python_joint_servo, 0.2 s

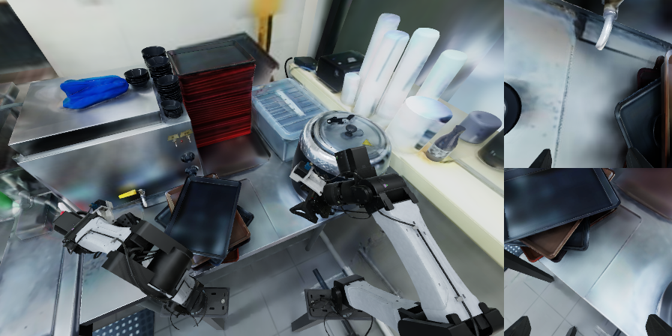R joints 16 63 75 -69 -30 -37, 219 -80 293, 32 62 -72, 89 -46 -1, 86. L joints 67 82 56 -47 33 23, 199 463 129, 59 0 -80, 50 -78 37, 58. Camera -122 64 829, 65 -1 -76, 1 -100 2
right.servo_j([0.277, 1.107, 1.317, -1.197, -0.528, -0.649])
right.gripper.move(0.086)
left.servo_j([1.170, 1.438, 0.971, -0.818, 0.577, 0.405])
left.gripper.move(0.058)

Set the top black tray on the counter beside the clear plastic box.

right.gripper.move(0.087)
left.servo_j([1.177, 1.508, 1.039, -1.026, 0.767, 0.641])
left.gripper.move(0.050)
